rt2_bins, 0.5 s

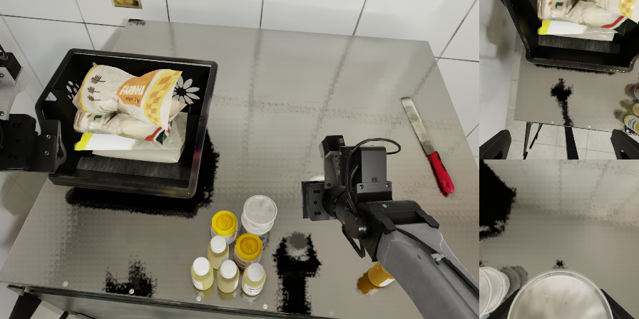R 311 -199 128, 63 6 -78, 9 -100 0, 65. L 269 277 308, 44 1 -90, 0 -100 -1, 92. Camera -18 -3 702, 58 -5 -81, -2 -100 5

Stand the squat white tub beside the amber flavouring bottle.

0 64 115 98 128 128 119 105 128 128 128 128 128 128 0
